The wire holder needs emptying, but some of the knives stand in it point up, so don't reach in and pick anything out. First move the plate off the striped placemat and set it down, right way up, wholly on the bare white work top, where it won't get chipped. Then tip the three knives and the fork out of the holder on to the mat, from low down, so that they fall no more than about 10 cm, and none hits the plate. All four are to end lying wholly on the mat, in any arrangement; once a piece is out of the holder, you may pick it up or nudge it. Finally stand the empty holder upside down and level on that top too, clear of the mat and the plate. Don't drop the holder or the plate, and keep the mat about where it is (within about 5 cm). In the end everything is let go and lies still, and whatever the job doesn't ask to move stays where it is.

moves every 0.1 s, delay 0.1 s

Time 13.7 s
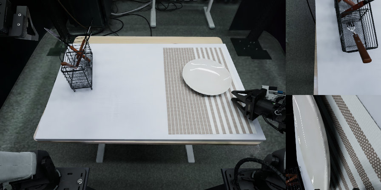C555 R586631341452546575525589462029 L423564337501588547600500499094

R495506521501501499500
R494511525
R499508520501503498500
R500505520501505498500
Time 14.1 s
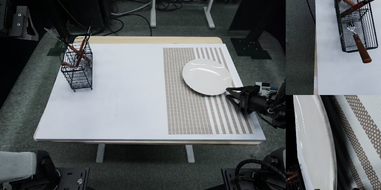C555 R582632346448544573526590464029 L423564337501588547600500499094

R500503519501505498500
R498504519500504498500
R501505514499505498500
R503506511499505498500
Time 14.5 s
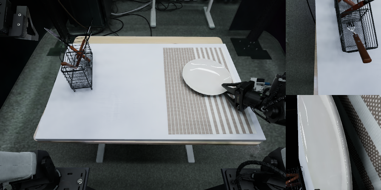C555 R580631350449543574526590466029 L423564337501588547600500499094

R503507510499505499500
R501506512499504499500
R501506512499504499500
R501505513500504498500
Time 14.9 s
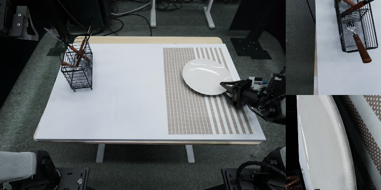C555 R578632352449544574525590464029 L423564337501588547600500499094

R501504513500503498500
R502503511501503498471
R504502509501503498471
R504501508502503498490
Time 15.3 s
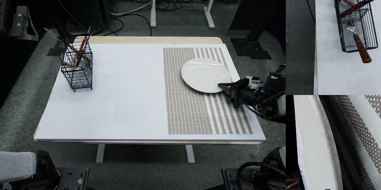C555 R577633354450545574525590463009 L423564337501588547600500499094

R505502507501503498495
R505502507501503498495
R505502507501503498495
R505502507501503498495
R505502507501503498495
R505502507501503498495
R505502507501503498495
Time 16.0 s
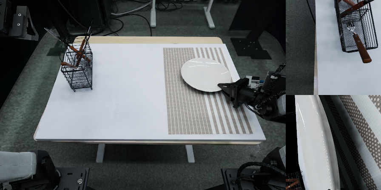C555 R577632354450544574525590464006 L423564337501588547600500499094

R505502506
R504501504
R504501503
R504501502
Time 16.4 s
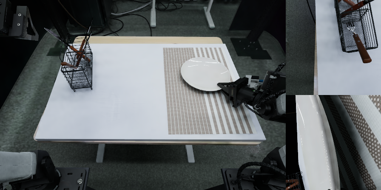C555 R577633355450544575526590464006 L423564337501588547600500499094

R504501502
R504501502
R504501502
R504501502
R504501502
R504501502
R504501502
R504500501
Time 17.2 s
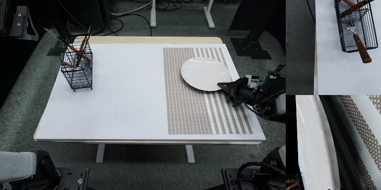C555 R577633355450544575526590464006 L423564337501588547600500499094

R503501501
R502501500
hold
R502501500
R502501500
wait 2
R499482503506498501495
R497464506512496503495
R488451507513492505495
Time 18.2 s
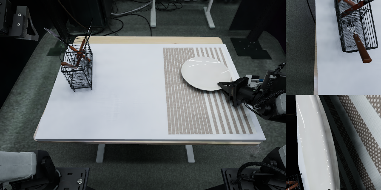C555 R578633356451544576526590464006 L423564337501588547600500499094

R479440510515487506495
R464438514515482506495
R453441516515478506495
R447450511513477506495
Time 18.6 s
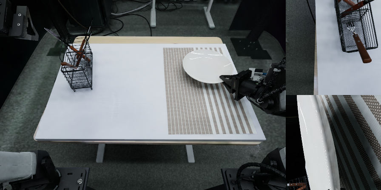C555 R576625360450540577525592468006 L423564337501588547600500499094

R444457504512479506495
R444461501513483506495
R451464501513486506495
R452465503513489506495
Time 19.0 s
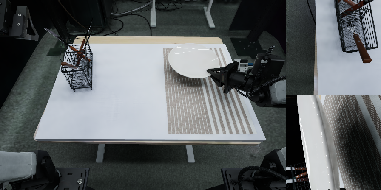C555 R562620362439537570526593473006 L423564337501588547600500499094

R454466506513492506495
R458466507513494506495
R456466511512494505495
R455465517511495505495
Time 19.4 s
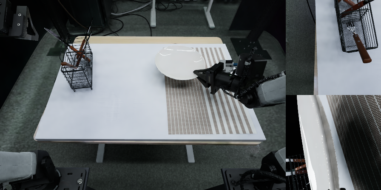C555 R550621361436538567526592472006 L423564337501588547600500499094

R455464521511495504495
R453466521510497505495
R453471520508498505495
R452476520507500505495
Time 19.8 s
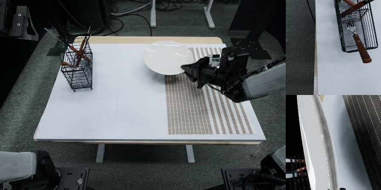C555 R537619366436537567527593474006 L423564337501588547600500499094

R464476515507499505495
R464474515508501505495
R461473518509502506495
R453472522509503507495
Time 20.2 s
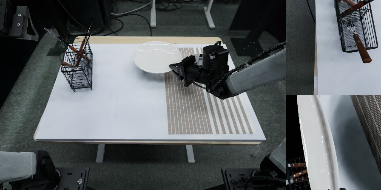C555 R527621370439540568528591471006 L423564337501588547600500499094

R460470516509501508495
R461469515509502508495
R460470518509504509495
R453472523509506509495
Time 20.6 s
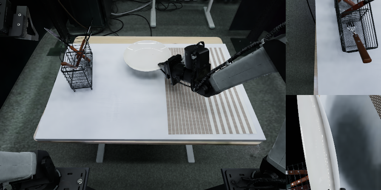C555 R516623374442541570527591469006 L423564337501588547600500499094

R461470516509503509495
R461472514509503509495
R461475516508505508495
R462476518508505508495
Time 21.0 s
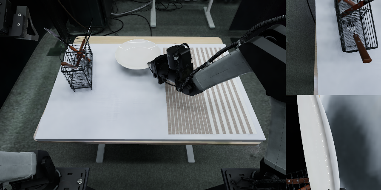C555 R506626378446541574525591468006 L423564337501588547600500499094

R467484512506503507495
R475490508504501506495
R484499506502501503495
R490504503500499502495
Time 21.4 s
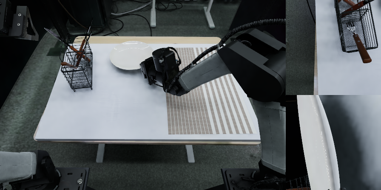C555 R499631380451543576524590465006 L423564337501588547600500499094

R493505498499498501495
R496516494496497498495
R496515493496497498518
R496514493496497498518
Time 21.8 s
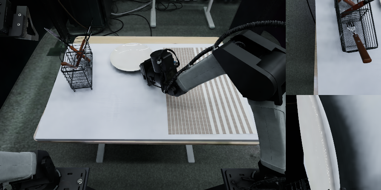C555 R498633381452544576524590463008 L423564337501588547600500499094

R497513493496497498514
R496510493497497498500
R496511492497496498500
R496511491496496498500
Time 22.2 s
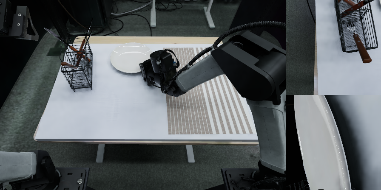C555 R499634381453544577524590463023 L423564337501588547600500499094

R504505480497496499500
R511498469498496500500
R512497468499496500500
R514485464497496498500
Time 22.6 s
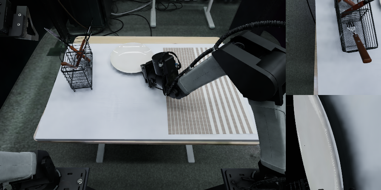C555 R501634378453543577523590463023 L423564337501588547600500499094

R514474463497496498500
R516454461497496499500
R516442461497496499500
R511463470496496497500
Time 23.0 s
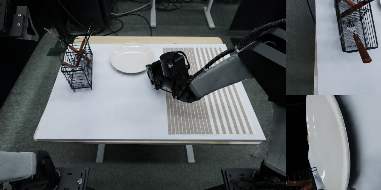C555 R506623371452542577522591465023 L423564337501588547600500499094

R508492475494496495500
R505521479491496493500
R505529480490495492500
R503524482491495493500
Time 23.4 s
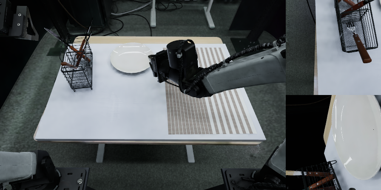C555 R507611368452539579520592467023 L423564337501588547600500499094

R502521483492495494500
R502520483493495495500
R501518483493495496500
R501517484494495496500
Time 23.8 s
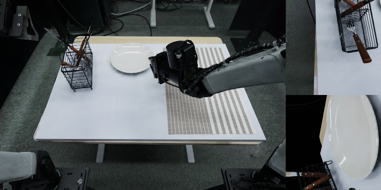C555 R508612368452541578521591465023 L423564337501588547600500499094

R501517484494495496500
R501517484494495496500
R501517484494495496500
R501517484494495496500
R500514485494495496500
R498507489496496498500
R497500493498497499500
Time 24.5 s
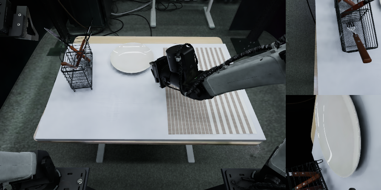C555 R509617365453546575525589461023 L423564337501588547600500499094

R497497496
R498496496
R498495497
R498494497
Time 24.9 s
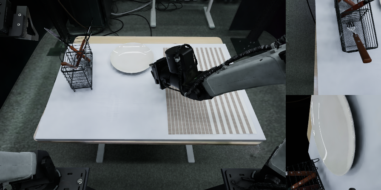C555 R509618364453548574526588460023 L423564337501588547600500499094

R497494497
R497494497
R497494497
R498494498
R498494498
R497492499503498499500
R497490501505498497500
R495485505510497493500
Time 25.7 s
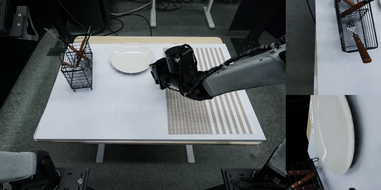C555 R509618364452548574527588460023 L423564337501588547600500499094

R493479509514498489500
R491474513519498485500
R489470517522498483500
R487470517524499480540
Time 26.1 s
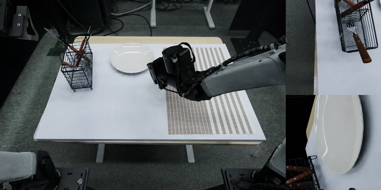C555 R506616364454545576537588471023 L423564337501588547600500499094

R487474516524500479540
R484477512524500478540
R482480510524501478532
R477483505524502477523
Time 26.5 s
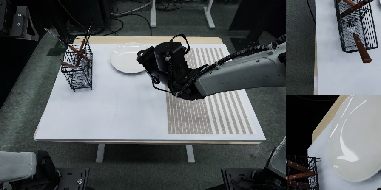C555 R501609365458538583555583490079 L423564337501588547600500499094

R473483501524502477507
R469486494523502478500
R468488490522503479500
R476491494518504484500
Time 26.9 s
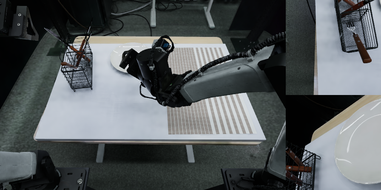C555 R491606362462529588572569508093 L423564337501588547600500499094

R476495493516505485500
R476497491515505486500
R471499486515504486500
R468503481515503486500
